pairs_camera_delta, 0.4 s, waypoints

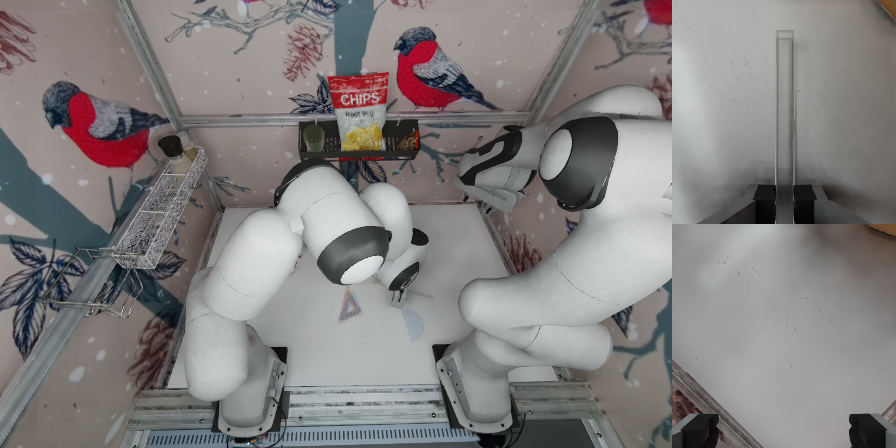R 482 -67 956, 0 65 76, -71 -53 46, 73. L 218 219 967, 1 66 75, 29 -72 63, 10. Camera 894, -1 -65 -76

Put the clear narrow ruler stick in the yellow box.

R: grip=+1 | L: position x=-1 y=-36 z=-41 rotation rx=-0.1 ry=+0.1 rz=+0.0 grip=-3
